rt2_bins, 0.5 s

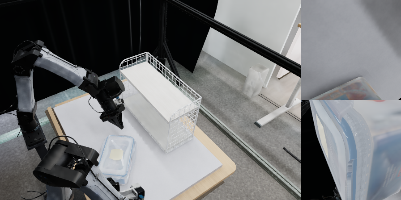R 182 -239 84, 36 85 -39, -26 -31 -92, 1. L 342 -24 71, 20 -53 -82, 69 -52 50, 0. Camera 64 -687 901, 40 61 -69, 84 -54 0

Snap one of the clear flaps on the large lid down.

0 128 128 128 128 128 128 255 128 128 128 128 128 128 255
